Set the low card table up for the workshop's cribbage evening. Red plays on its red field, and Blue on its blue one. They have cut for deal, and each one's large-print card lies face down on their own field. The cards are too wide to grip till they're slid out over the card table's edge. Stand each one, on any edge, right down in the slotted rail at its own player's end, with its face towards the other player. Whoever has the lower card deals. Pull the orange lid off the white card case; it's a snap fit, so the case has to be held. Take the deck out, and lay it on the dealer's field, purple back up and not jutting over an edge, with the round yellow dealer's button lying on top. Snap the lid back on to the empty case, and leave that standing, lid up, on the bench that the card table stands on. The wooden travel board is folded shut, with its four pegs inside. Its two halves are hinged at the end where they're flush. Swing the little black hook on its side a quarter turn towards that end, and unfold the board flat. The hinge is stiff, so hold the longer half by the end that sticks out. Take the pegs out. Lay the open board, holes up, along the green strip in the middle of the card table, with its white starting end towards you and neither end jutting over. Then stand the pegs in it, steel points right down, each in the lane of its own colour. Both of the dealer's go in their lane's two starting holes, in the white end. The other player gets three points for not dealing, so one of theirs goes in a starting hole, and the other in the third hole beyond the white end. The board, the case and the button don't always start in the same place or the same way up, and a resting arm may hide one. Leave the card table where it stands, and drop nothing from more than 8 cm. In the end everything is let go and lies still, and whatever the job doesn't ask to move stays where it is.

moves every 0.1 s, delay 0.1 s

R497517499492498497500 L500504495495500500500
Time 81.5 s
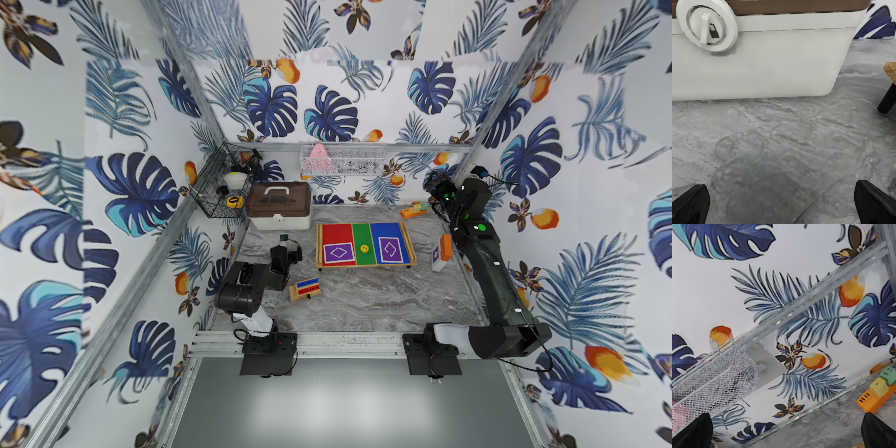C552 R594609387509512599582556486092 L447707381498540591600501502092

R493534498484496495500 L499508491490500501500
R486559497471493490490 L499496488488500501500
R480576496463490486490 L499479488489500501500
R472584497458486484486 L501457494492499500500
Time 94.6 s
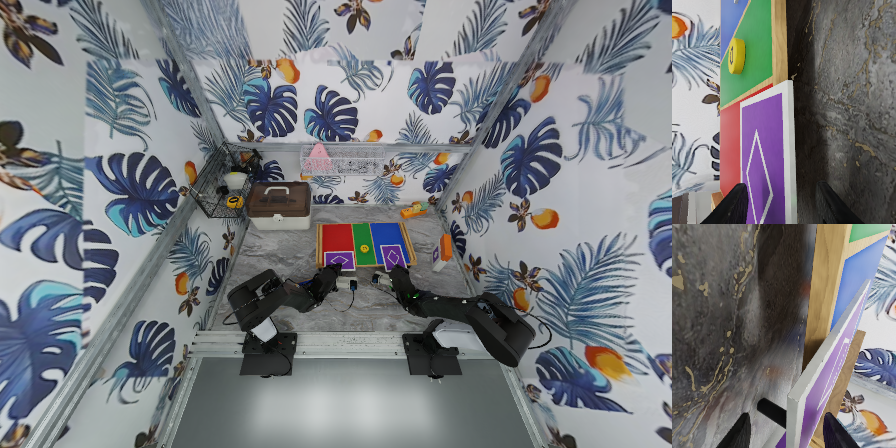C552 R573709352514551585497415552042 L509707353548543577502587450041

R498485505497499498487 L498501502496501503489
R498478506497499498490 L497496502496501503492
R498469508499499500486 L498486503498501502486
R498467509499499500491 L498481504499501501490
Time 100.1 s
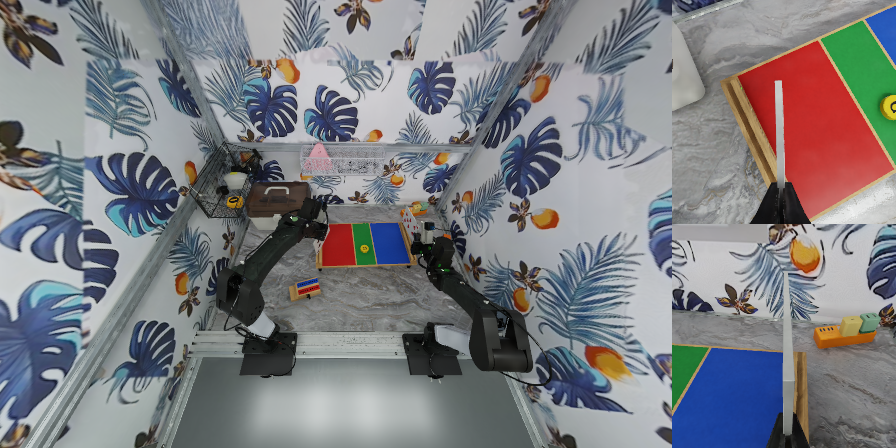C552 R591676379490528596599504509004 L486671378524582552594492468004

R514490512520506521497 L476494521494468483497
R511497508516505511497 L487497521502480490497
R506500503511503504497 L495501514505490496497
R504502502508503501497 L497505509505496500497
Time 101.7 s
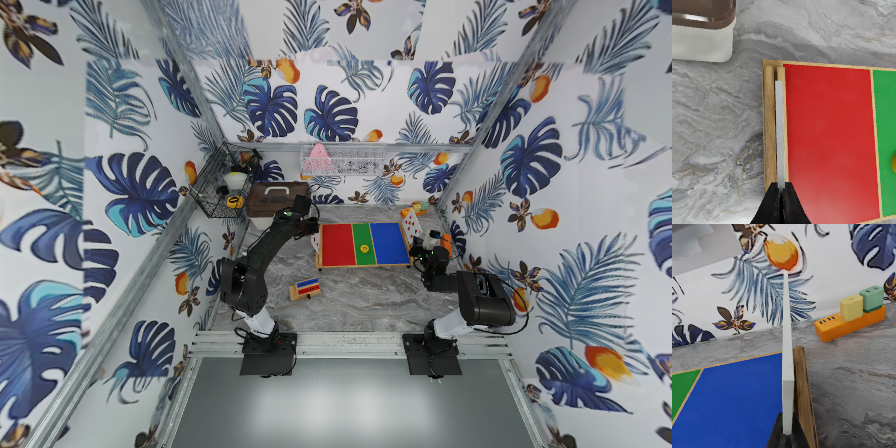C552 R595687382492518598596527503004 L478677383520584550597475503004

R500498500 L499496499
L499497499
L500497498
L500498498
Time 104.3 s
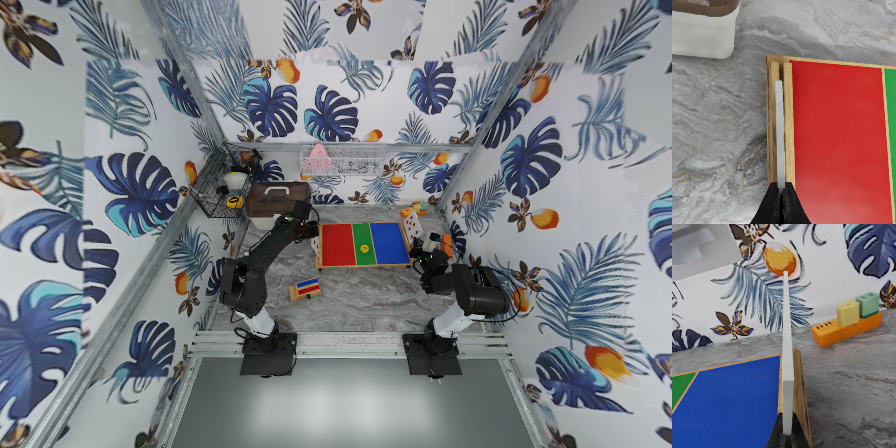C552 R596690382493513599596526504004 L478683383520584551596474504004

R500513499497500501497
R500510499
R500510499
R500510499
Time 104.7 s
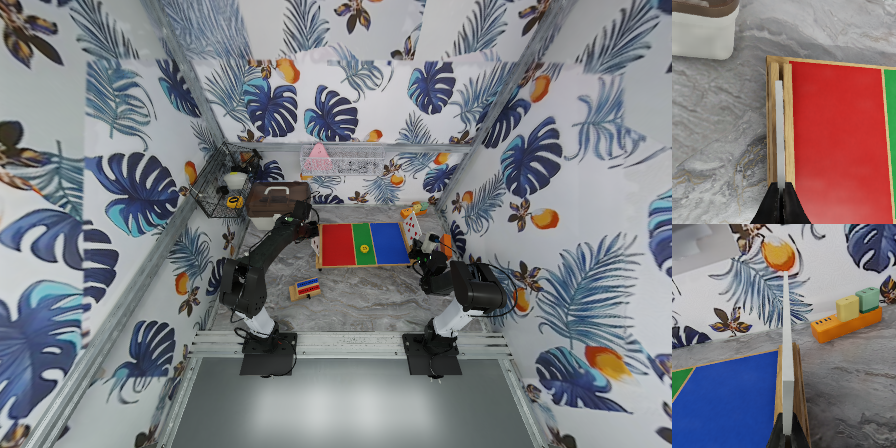C552 R596691382493513599596526503004 L478683383520583551596474504004

R500510499
R500510499
R500510499497500501497
R500509498497500501497
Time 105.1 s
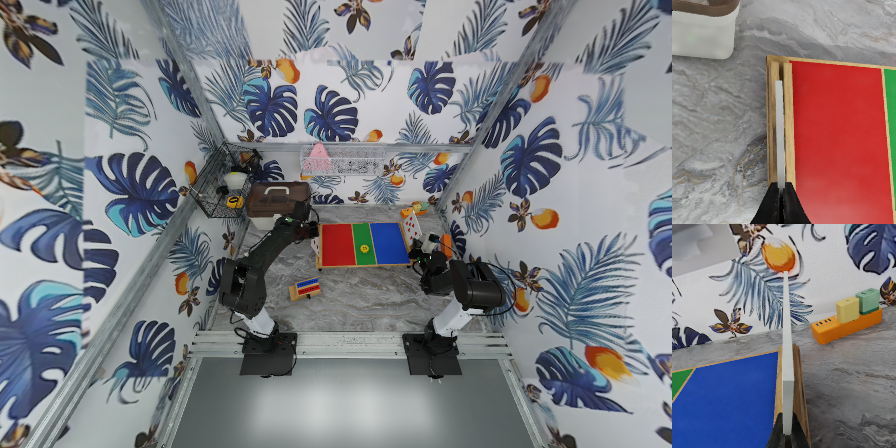C552 R596691382493512599596526504004 L478683383521583552596474504004

R500509498497500501497
R500502499
R500497501
R500497501
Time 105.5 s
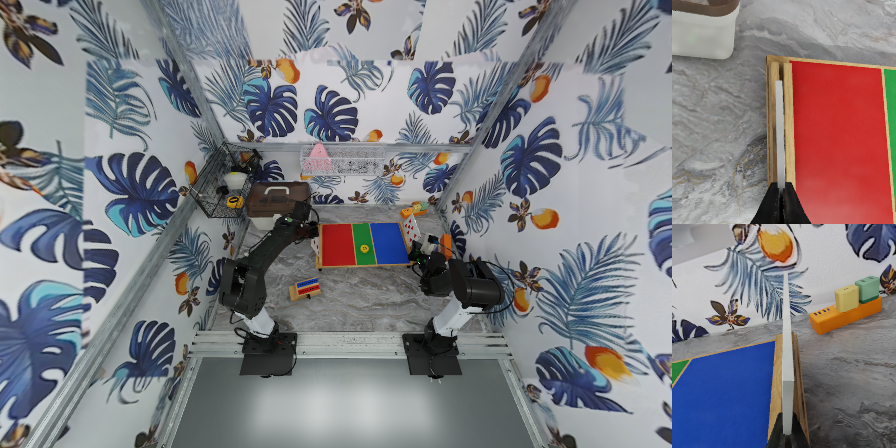C552 R596695382493516598596527503004 L478683383521583552596474504004

R500497501
R500497501
R500497501
R500497501
R500497501
R500497501
R500497501
R500497501
R500497501
R500497501
R500497501
R500497501
R500497501
R500497501
R500496501 L500500501
R500495502503500500497 L501501503
R500498502 L501504502
R499502501 L502507503
R499509501500500500497 L501509502
R499511500498500500497 L501511500
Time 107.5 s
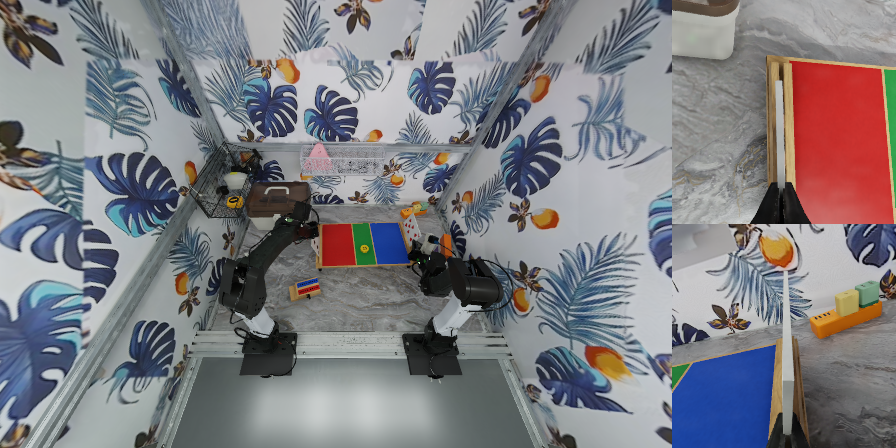C552 R596694382493514599596527503004 L478684383521583552596473504004

R500510499 L500509500
R500509499 L499507500
R500509499 L498504500
R500509499 L499504500
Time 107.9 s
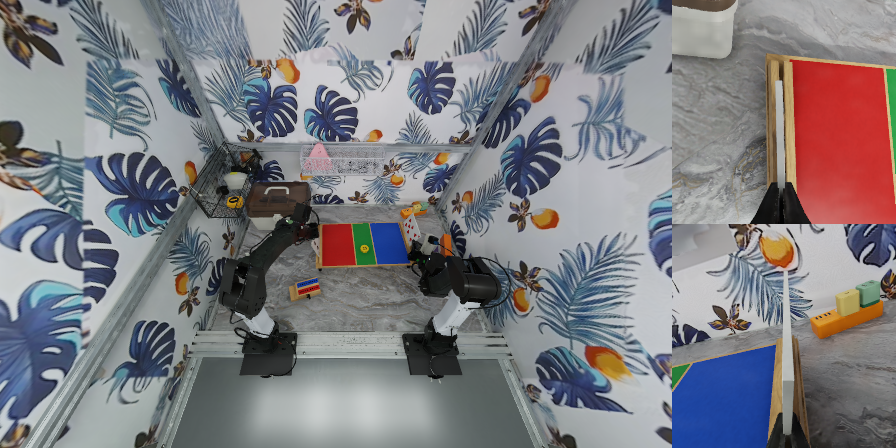C552 R596695382493513599596527503004 L478685383521582553596473504004

R500509499 L499504500
R501509499 L499504500
R501509499 L499504500
R500508499 L499504500
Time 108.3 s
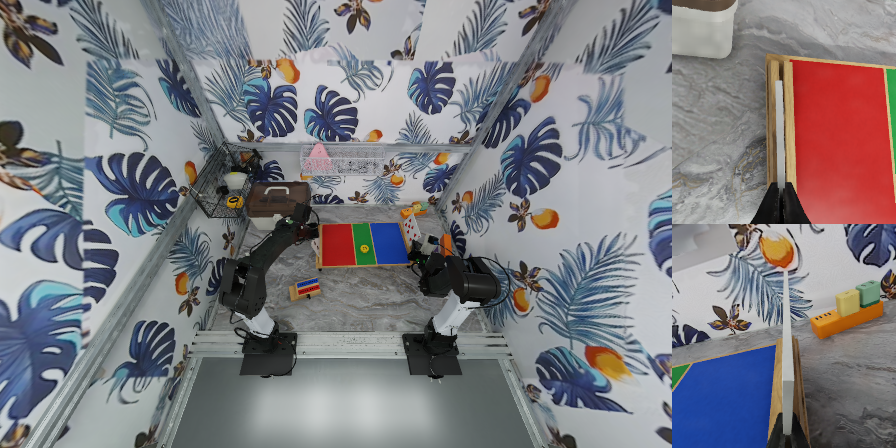C552 R596695382493513599596527504004 L478685383521582553596473504004

R501508499497500500497 L499504500
R501508498497500500497 L499503500
R501506499 L499503500
R499506499 L499503500
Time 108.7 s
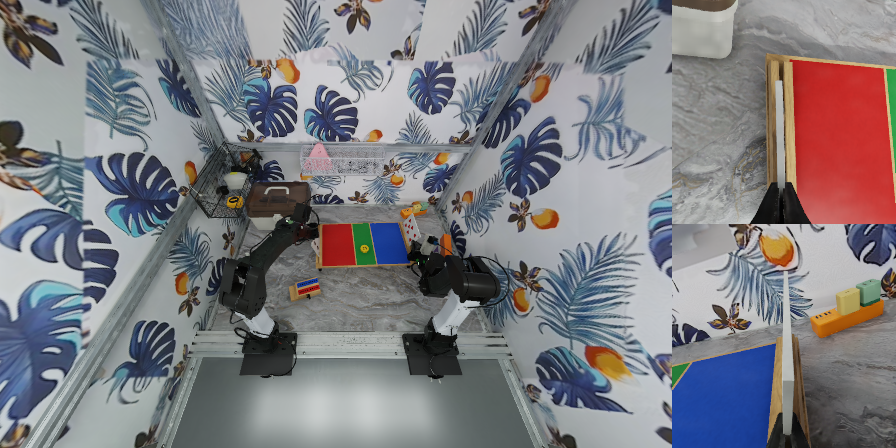C552 R596695382493513599596527503004 L478685383521582553596473504004

R499506499 L499503500
R500506499 L499503500
R500506499 L499503500
R499505499 L499503500
R499505499 L500503499
R500505499 L500503500
R500505499 L499503500
R499505499 L499502500
R499505499
R499505499
R500505499
R500505499498500500540 L499500499499499500540
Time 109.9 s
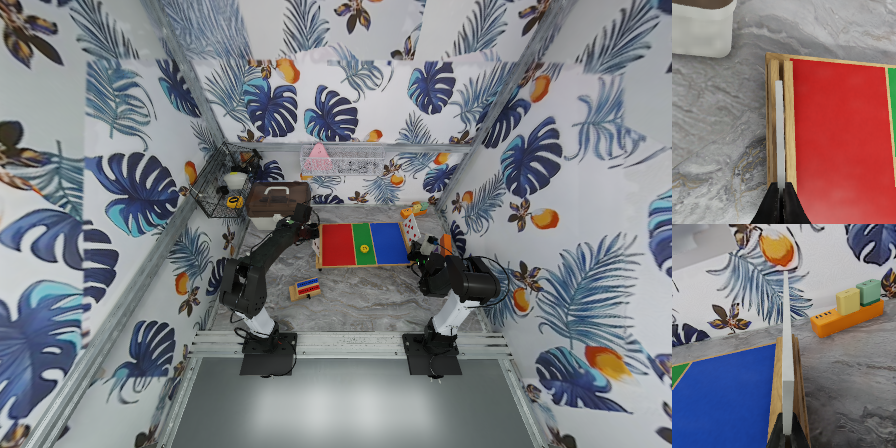C552 R596695382493513599596527504004 L478686383521583552596473504004

R499505499498500500540 L499501499499500500540
R500502499499500500533 L501500499499500500533
R500501499500500500508 L503498500500501499508
L503497500
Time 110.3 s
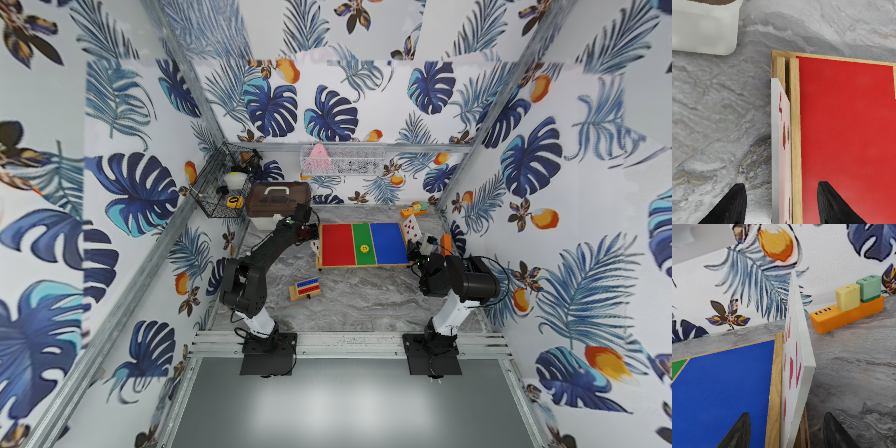C552 R596696382492515599596527503049 L477687383519584551597475505050

L502497501
L503497501
L503497501
L503497501
L502497501
L502497501
L501497501
L501497501
L501497501
L501497501
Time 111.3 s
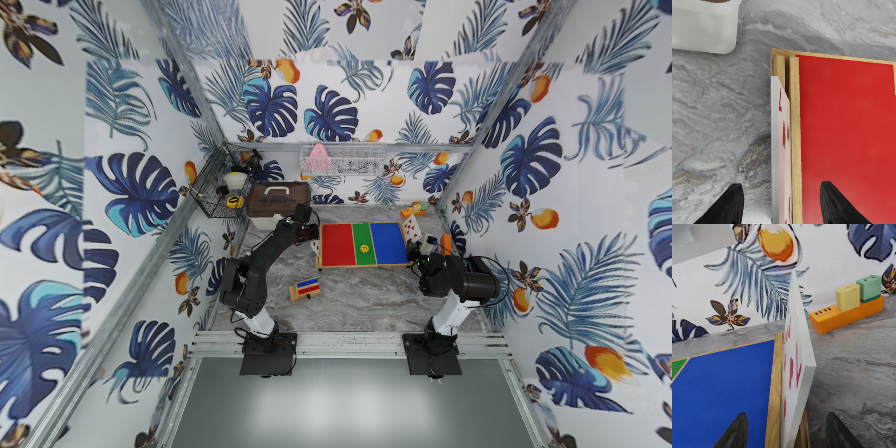C552 R596696382492515599596527503049 L478687383519584551597475505050

L501497501
L500497502
L500497502
L500497501
L501498501
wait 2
R499503494497500501500 L498497494498500500500
R499506489494499501500 L496496488496500501500
R500501478493499501500 L493486481495500501500
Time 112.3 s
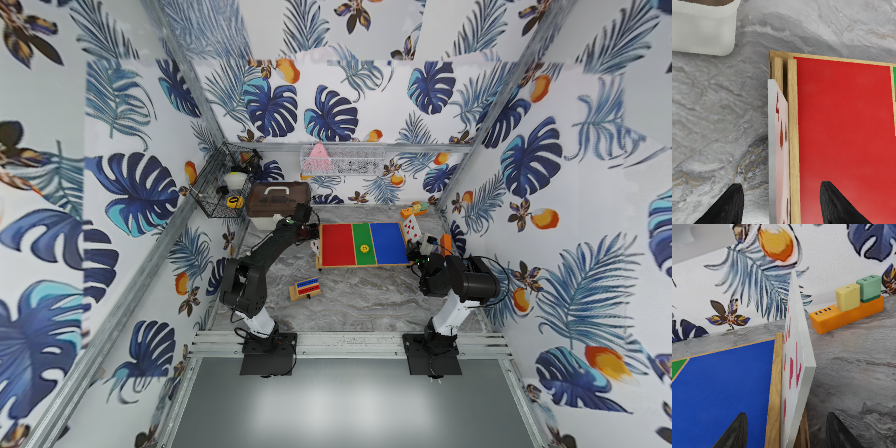C552 R596697382493515599596527503049 L478686383520584551597474505050

R500496468492499502500 L491476474494500502500
R500490467494499502500 L491466473496501502500
R501478474499499501500 L492463474496502502500
R503476485499500500500 L492467475496510504500
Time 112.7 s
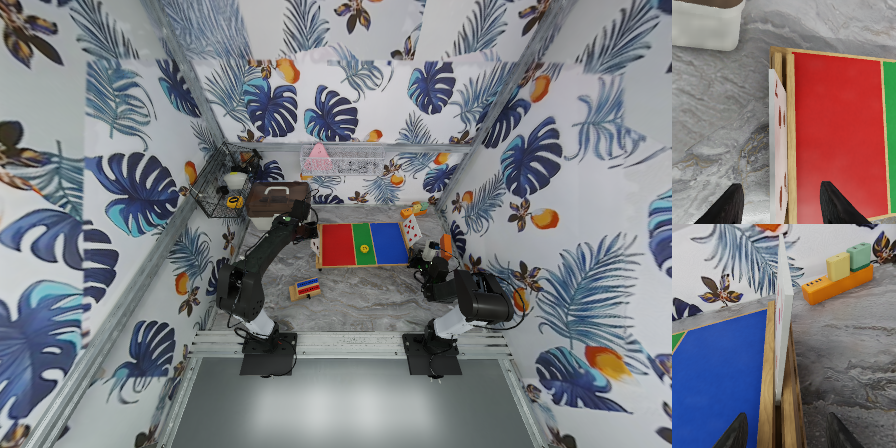C552 R597699372493528596596528498049 L477678379519584550597475505050

R504482489496500499500 L493472476496518507500
R506484493492500499500 L485490468497534511509
R508481497491501498500 L478505459499547514509
R510470500492501498500 L471527444501558515514
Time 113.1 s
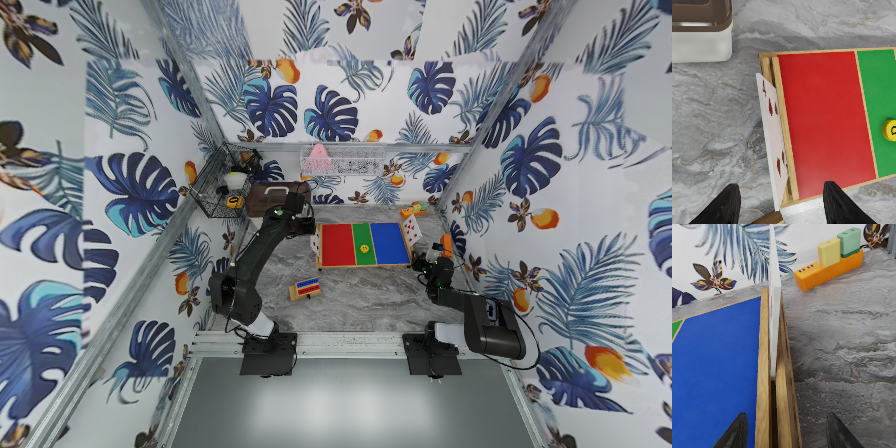C552 R598697367495538592596527494049 L474668375524584548597479487056

R511466499492501497500 L472544432502565515510
R514464498490502497500 L478552423505568511514
R515462497489502496500 L484551422508569505509
R516460496488503496505 L491547426514564500513
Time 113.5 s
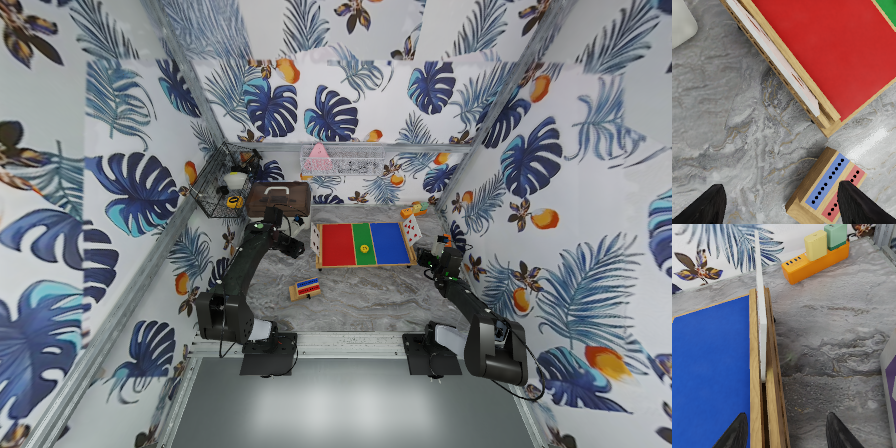C552 R602690367498551586596524488049 L461679357535588533578492438074

R517458494487503495505 L496543430519559497509
R519457493485503495500 L502548443518546495510
R521457492483503494500 L504551458517534495505
R527473491477503494500 L506551469507520494500
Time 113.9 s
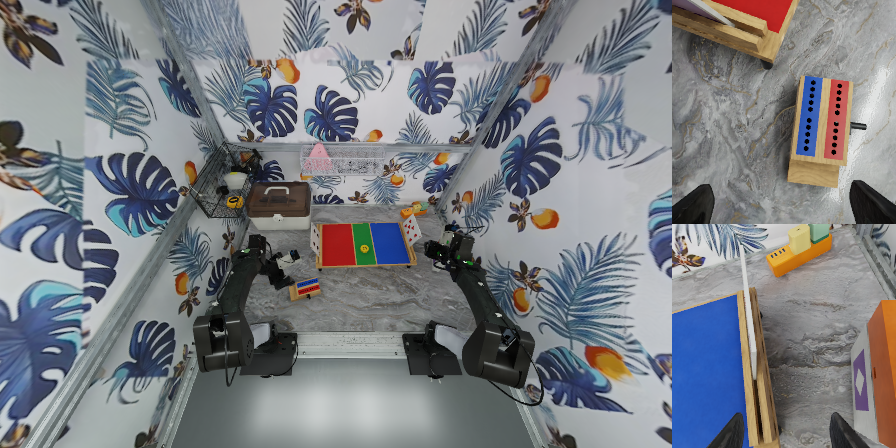C552 R608677366503567574597517481054 L456698336551583522536503407089

R531488489472502494500 L506547473498509495500
R538511490466502495506 L506528483497504495500
R543525493464502496507 L506515489497502496500
R539523505474502496505 L505506492498502496500
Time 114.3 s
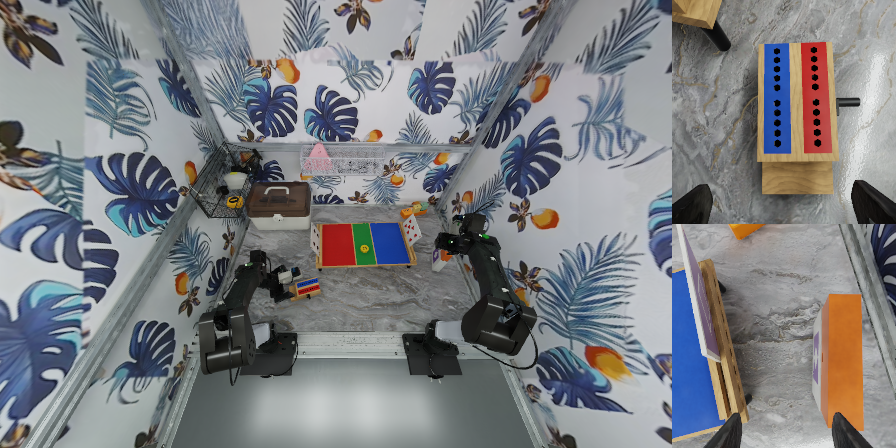C552 R618677365506586550596508475058 L456708332552583520530504405089

R534514516485502496500 L506505490496502495500
R521498515497501496500 L506505488495501495500
R514486514504500496500 L506505487495501495500
R508482510507500496500 L506504487495501496500
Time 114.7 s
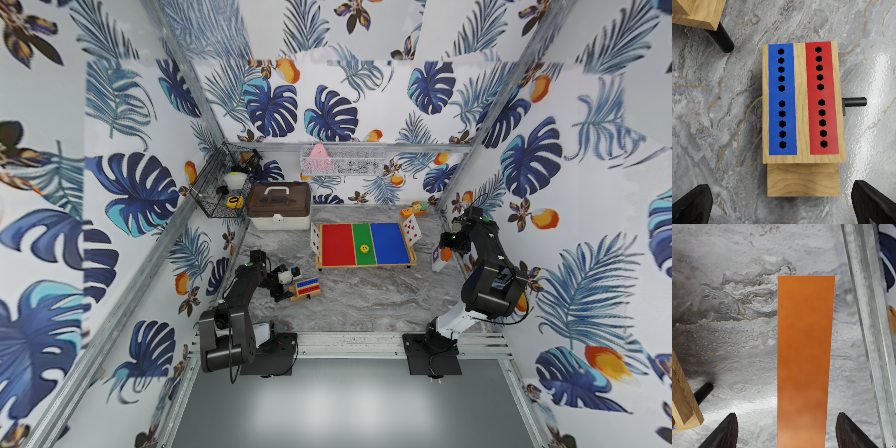C552 R627687366507596526596501472061 L456708332554582521529505405089

R507482512508500497500 L505503489496501497500
R507482513509501497500 L503501493497500498500
R507482514509501497500 L502501495
R506484513509501497500 L500501497
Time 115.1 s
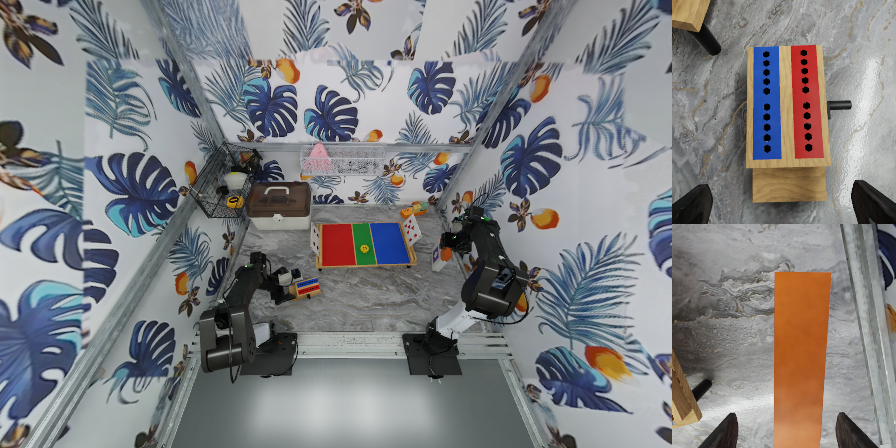C552 R627686366507596527596500473061 L457709330556581518529501404089

R505487510507501497500
R503490507506501498500
R502492504504500499500
R501494502
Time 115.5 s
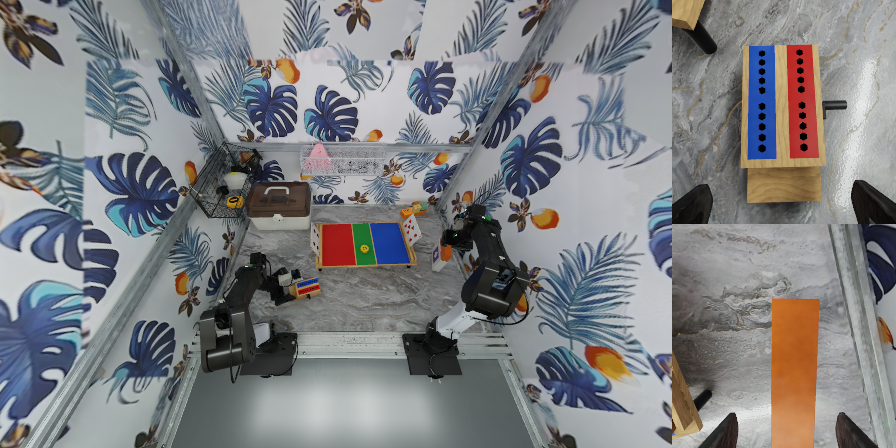C552 R629684369509595531596500472061 L457709329556581517529500404089

R500498500
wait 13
R501503503501501500500 L500501503
R502504506502501499500 L500502505502499501500
R504510510 L502505508
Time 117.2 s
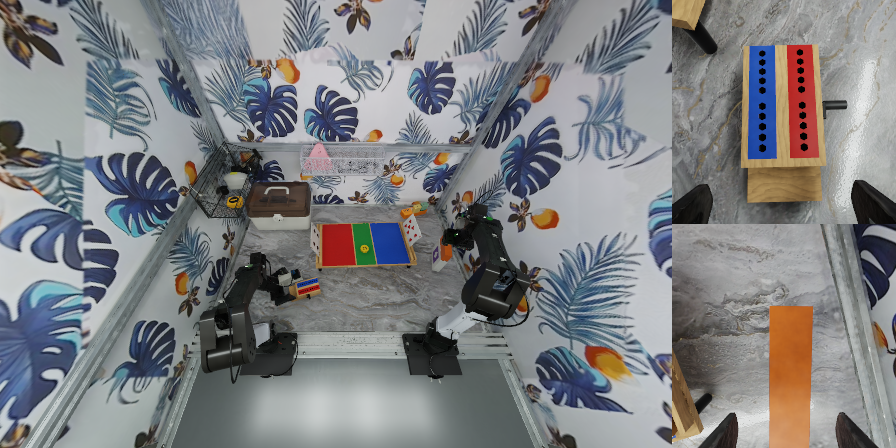C552 R629683369510594533596499472061 L457709329556581517529500404089

R505516514503501499500 L504508509
R507524514 L506510509502499500500
R506531514500502500500 L507513508
R505533512 L508515507
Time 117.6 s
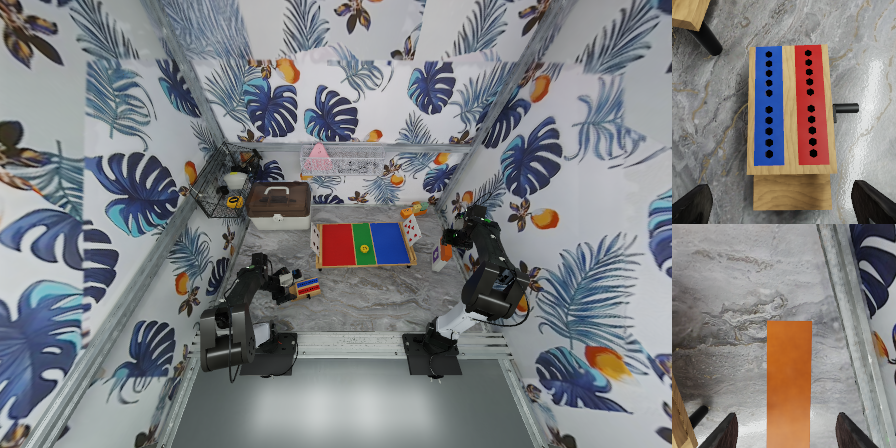C552 R630685372512592536596499472061 L458711331556581520530503404089

R504531509497502501500 L508514508
R503524505497502501500 L508514508
R502517503497502501500 L508513509
R501514501497502501500 L508514508
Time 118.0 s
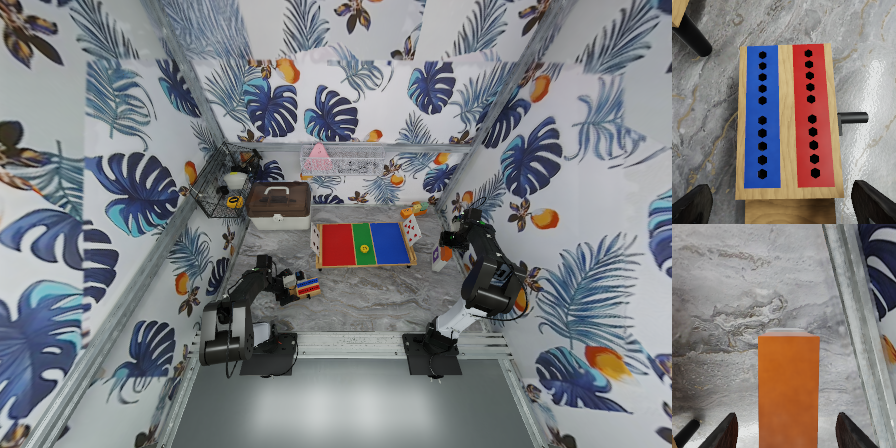C552 R631691374511593535596499472061 L461716331557580519529502404089

R501513501497501501500 L507514508
R501513501497501501500 L506514506
R501513501497501501500 L506514505499498501500
R501513501497501501500 L505512502
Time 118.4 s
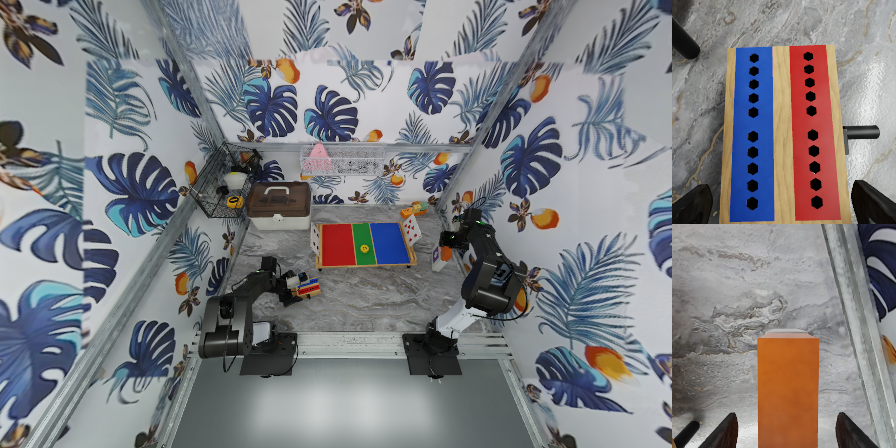C552 R631692374511593535596499471061 L463719331557580518529501404089

R501511500497501501500 L503510501498499501500
R501506500 L501506501
R500502500 L500504502
L500503502
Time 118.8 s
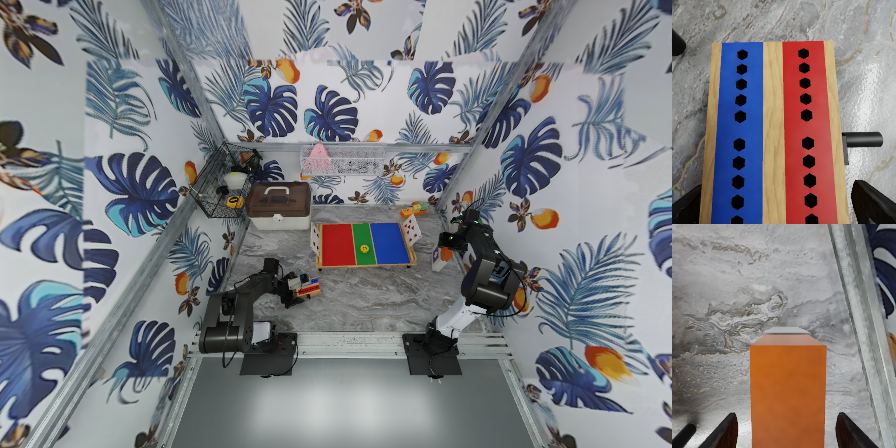C552 R631695374510594533596500471061 L465721330558580517529500404089

L500503502
L500503502
L500503502
R500500500500500500460 L500502502499500502460
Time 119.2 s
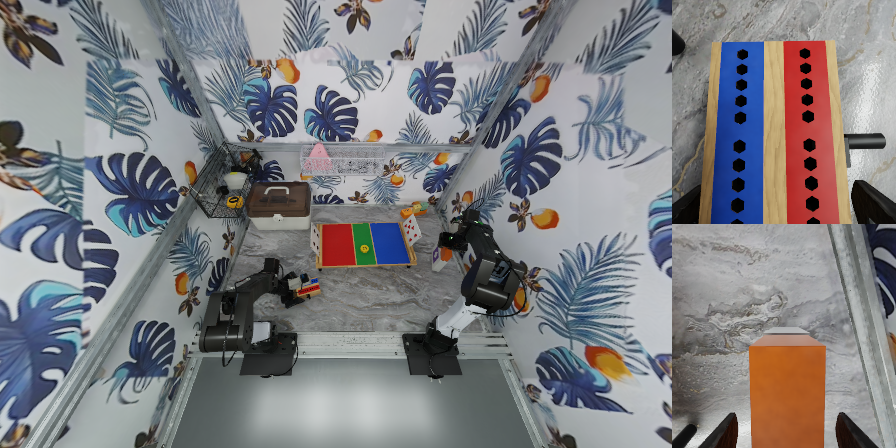C552 R631695374510594533596500471061 L465722330557580517530499404089

R500500500500500500460 L500501502500500501460
R500500500500500500460 L499500502500500501460
R500500500500500500472 L499500501500500501460
R500500500500500500472 L499500501500500500460
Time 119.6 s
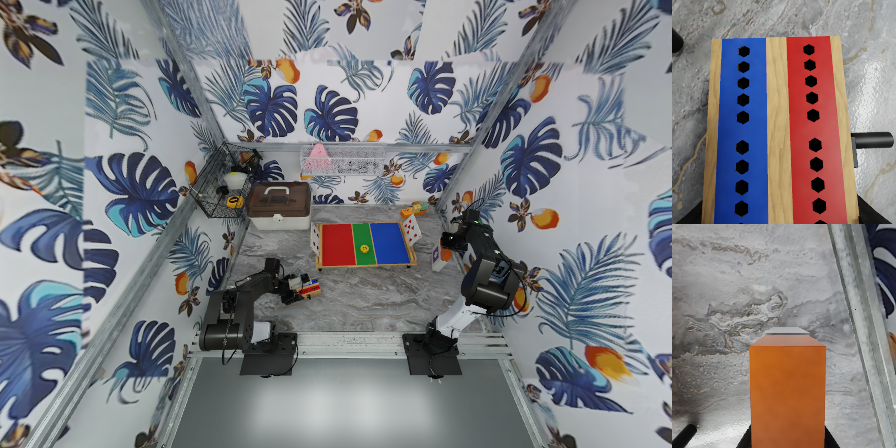C552 R631695374510594533596500471029 L465722330557581517530499405064

R500500500500500500472 L499499501500500500460
hold
hold
L499499502
L500499502
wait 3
L499495496497499501490
L499491492494497501490
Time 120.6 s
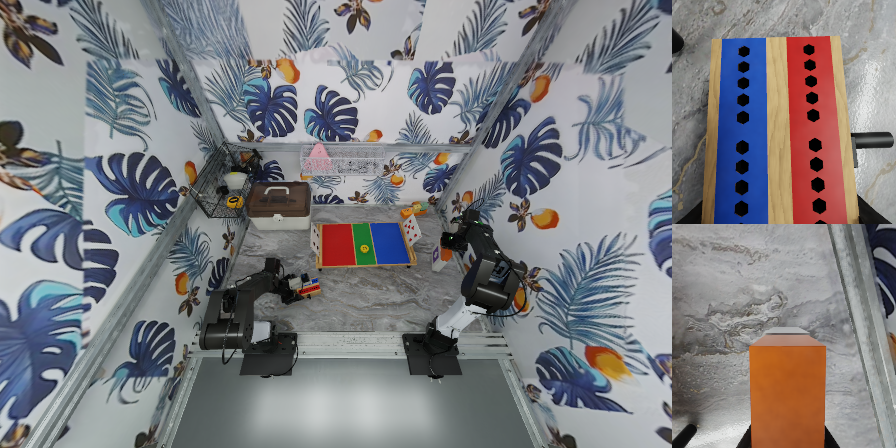C552 R631695374510594533596500471029 L465722331556581517530499405064

L504482496495495502490
L511473500497492502490
L529470507501491501490
L543471513504490501490
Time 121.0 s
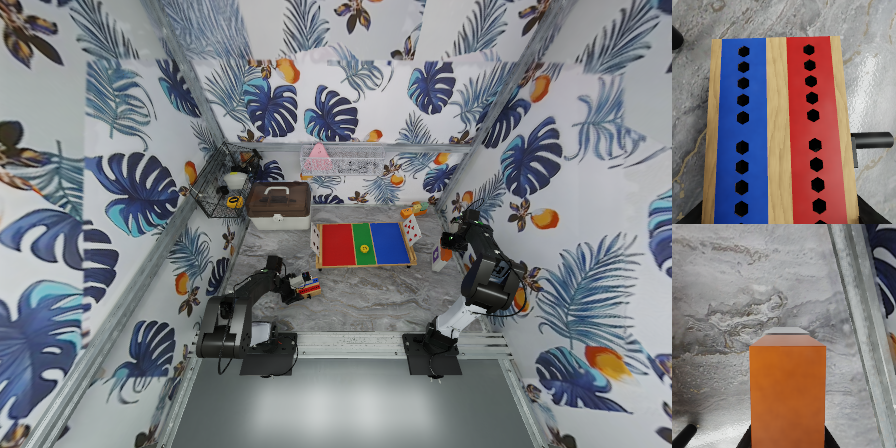C552 R631695374510594533596500471029 L466718330551584515533497406064

L558476511503491500490
L565479511503490500490
L574478510504491499490
L582478510504491499490
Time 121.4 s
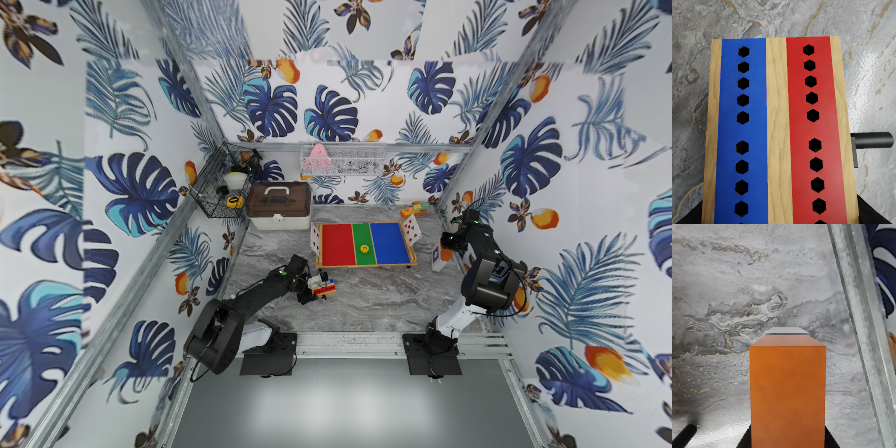C552 R631695374510594533596500471029 L484714327546588514531499405064

L589477509504492496490
L595476509505493494490
L598479509506493490490
L600482507506494487490
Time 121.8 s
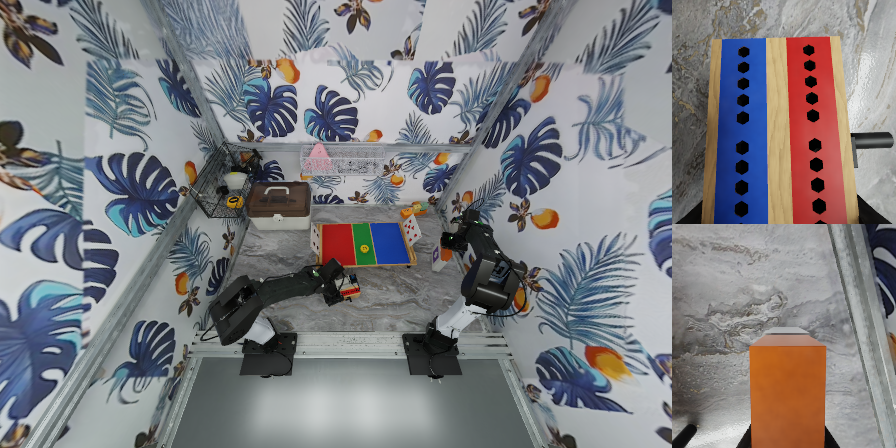C552 R631695374510594533596500470029 L514712324541590513528501404064

L598488505505494486490
L597491504505494485490
L597491503505494485490
L597490502505495485490
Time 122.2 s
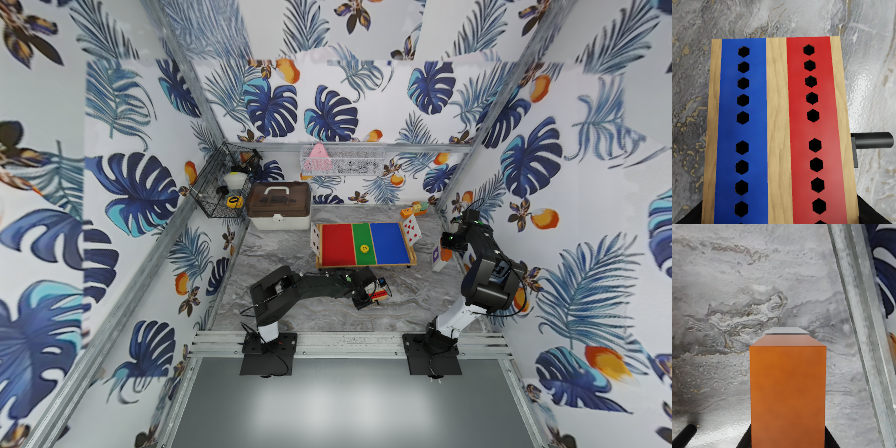C552 R631695374510594533596500470029 L538715322544589514529501404064

L587489502505496484490
L576488503504497484490
L552491505504498486490
L536494506504498488490
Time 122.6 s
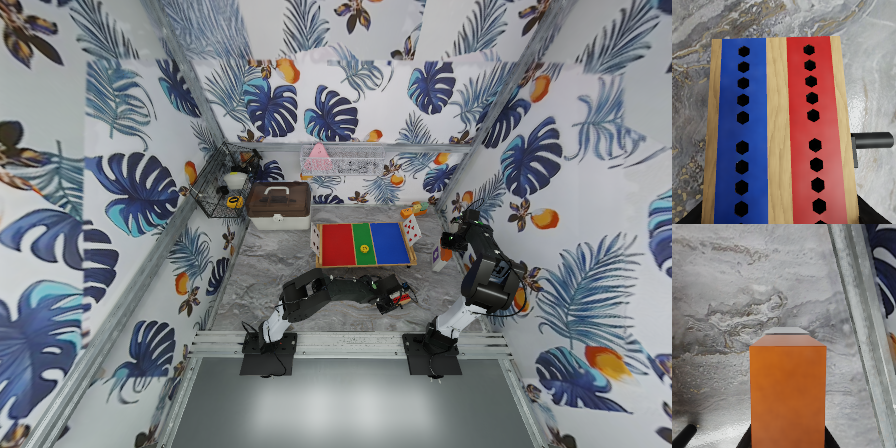C552 R631695374510594533596500470029 L561719319549586515529500404064

L523497506504499490490
L519498506503499490490
L516501505503499492490
L512504503502499493490
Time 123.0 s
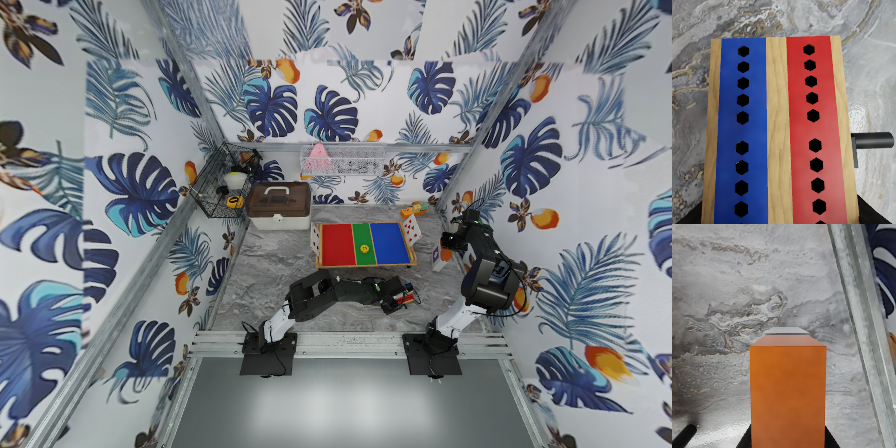C552 R631695374510594533596500470029 L566721320553583517530500405064

L508505502502499495490
L505507501501499497490
L503506501
L502505500
